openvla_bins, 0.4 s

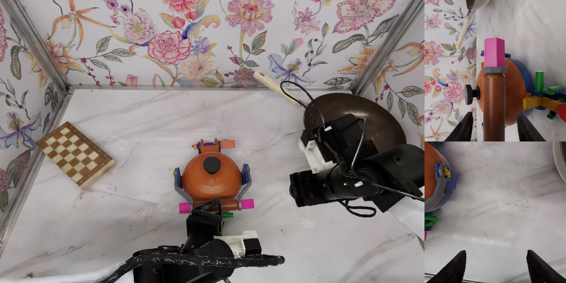R 215 106 562, -7 27 96, 98 -14 11, 70. L 9 162 575, 34 -43 84, 2 89 45, 51. Camera 696, 1 -58 -81

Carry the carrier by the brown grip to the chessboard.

128 128 128 128 128 128 191 128 126 137 128 125 127 125
